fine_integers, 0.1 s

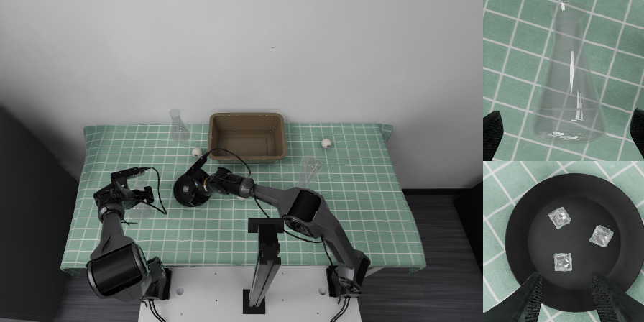R 291 169 71, 28 40 -87, 81 -59 -1, 40. L 239 385 107, 34 9 -93, 27 -96 1, 100. Camera -166 30 1013, 52 -1 -85, -1 -100 0
29116,16927,7143,-25257,-12834,-6491,4035,23875,38504,10740,-30220,-4179,-5573,9980

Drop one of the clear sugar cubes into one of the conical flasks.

29906,18451,4936,-25053,-13123,-6455,3958,25203,38898,7022,-30179,-4145,-5663,9980
